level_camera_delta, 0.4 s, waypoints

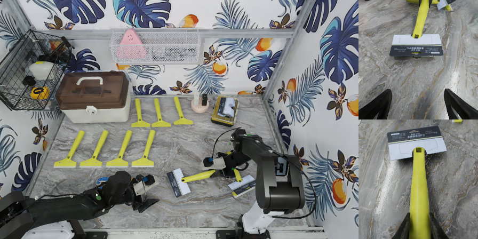R 139 829 373, -62 78 -8, -18 -4 98, 27. L -103 833 296, 75 59 31, 39 0 -92, 77. Camera 883, 0 78 63, 100 0 0

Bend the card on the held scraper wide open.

R491519493496499503473 L500500500500500500501
